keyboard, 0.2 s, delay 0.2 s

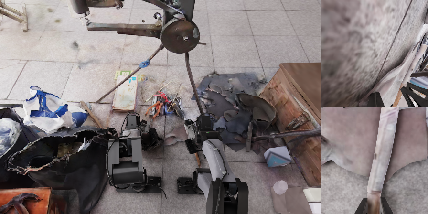R 159 902 331, -11 96 26, 92 0 38, 17. L 7 915 360, 72 66 21, 57 -74 35, 0. Camera 933, 0 86 52, 100 0 0

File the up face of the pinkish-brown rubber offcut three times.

R> a21 r2 s2 q1 x17 L> a1 w1
